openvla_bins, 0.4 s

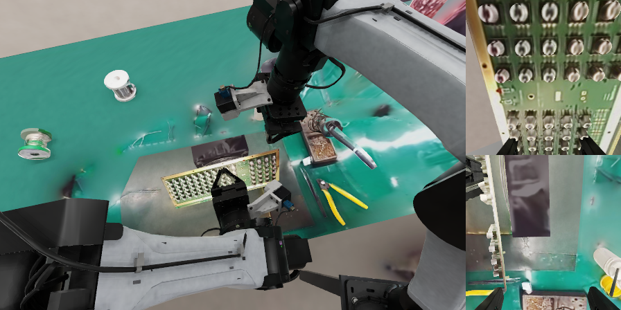R 70 -66 470, -15 47 87, -20 -88 44, 77. L -16 58 495, -21 -64 74, 13 74 67, 55. Camera 563, -4 -40 -91

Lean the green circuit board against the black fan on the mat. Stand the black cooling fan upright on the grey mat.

128 128 128 128 128 129 211 128 134 141 122 128 127 38
